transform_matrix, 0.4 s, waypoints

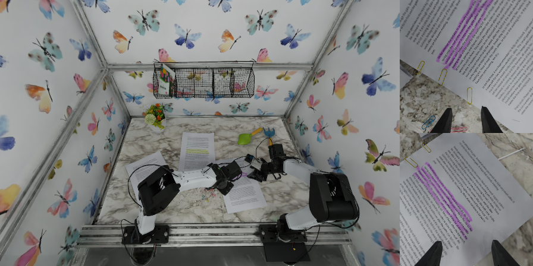R 284 -216 49, 25 50 -83, 89 -45 0, 59. L 206 -56 56, 22 -23 -95, -73 -69 -1, 35. Camera -123 67 890, 63 -1 -78, -1 -100 0
right matrix: 0.374 0.893 0.250 0.284 0.738 -0.450 0.503 -0.216 0.561 -0.004 -0.827 0.049; gripper: 0.059
left matrix: 0.648 -0.728 0.224 0.206 -0.690 -0.686 -0.231 -0.056 0.322 -0.005 -0.947 0.056; gripper: 0.035

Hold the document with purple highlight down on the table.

right matrix: 0.373 0.893 0.250 0.285 0.738 -0.450 0.503 -0.216 0.562 -0.003 -0.827 0.049
left matrix: 0.646 -0.731 0.220 0.206 -0.695 -0.683 -0.226 -0.056 0.316 -0.007 -0.949 0.054
